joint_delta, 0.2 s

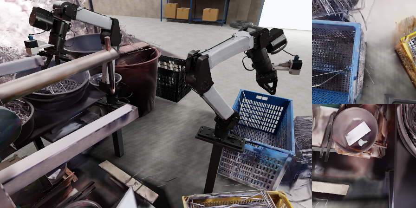R joints -13 77 99 -83 -6 -11, 278 -359 716, 48 -1 -88, -2 -100 0, 95. L joints 138 48 68 -82 17 41, -88 455 652, -13 51 -85, 99 8 -11, 30. Camera 744 374 1013, -75 -40 -52, -47 88 0

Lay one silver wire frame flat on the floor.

L606541509539535529499
